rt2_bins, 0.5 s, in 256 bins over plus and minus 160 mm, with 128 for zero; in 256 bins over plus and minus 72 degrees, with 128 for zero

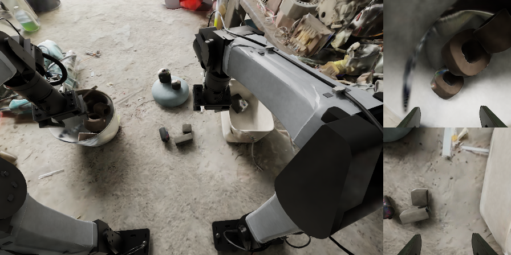R 352 -101 148, 15 1 -99, -3 -100 -1, 55. L 341 312 133, 7 5 -100, 36 -93 -2, 66. Camera 60 -10 557, 48 -8 -87, -8 -100 4

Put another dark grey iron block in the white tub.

0 131 163 90 128 137 132 104 112 106 176 138 100 120 74
